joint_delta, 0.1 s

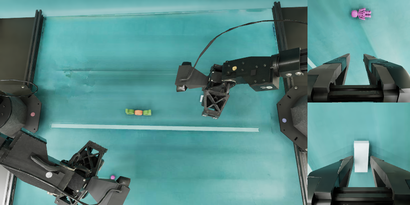R joints -11 9 37 0 44 2, 62 -161 17, 0 1 -100, 97 -23 0, 20. L joints -29 4 29 0 58 -3, -161 182 79, 0 1 -100, -90 44 0, 17. Camera -137 11 692, 27 1 -96, 0 -100 -1

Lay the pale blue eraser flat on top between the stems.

R499483490502522497494 L500500500500500500501
